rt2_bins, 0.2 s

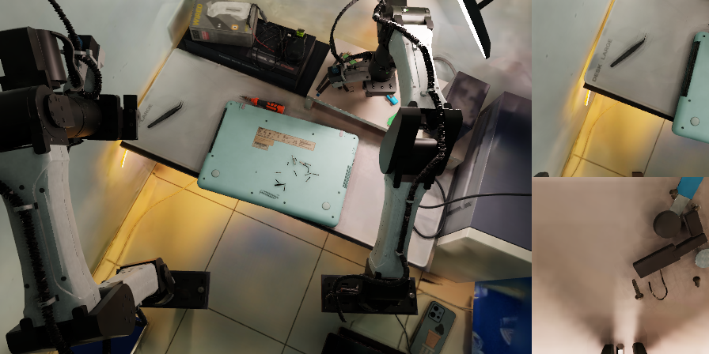R 472 -239 78, 2 0 -100, 100 3 2, 11. L 269 275 313, 46 0 -89, 0 -100 0, 94. Camera -15 10 892, 31 0 -95, 3 -100 1

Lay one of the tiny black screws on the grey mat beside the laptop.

0 126 130 137 130 125 120 228 128 128 128 128 128 128 0
